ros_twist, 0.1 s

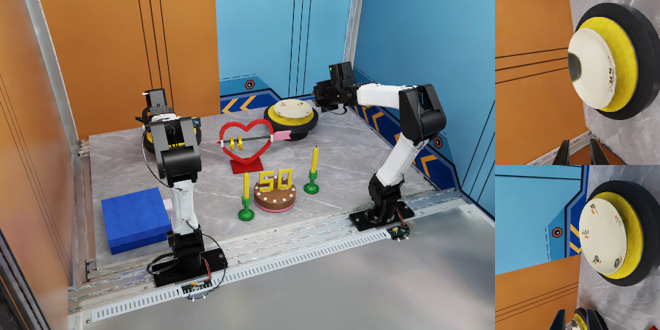R 412 -253 222, 88 10 -46, -46 -5 -89, 18. L 439 272 200, 84 -16 -52, -50 13 -85, 18. Camera -760 404 920, 75 -26 -60, -33 -94 0

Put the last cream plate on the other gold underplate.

right_twist: {linear: {x: 0.000, y: 0.000, z: 0.000}, angular: {x: 0.00, y: 0.00, z: 0.00}}
right_gripper: {position: 0.018}
left_twist: {linear: {x: -0.002, y: 0.000, z: -0.007}, angular: {x: 0.00, y: 0.00, z: 0.00}}
left_gripper: {position: 0.018}
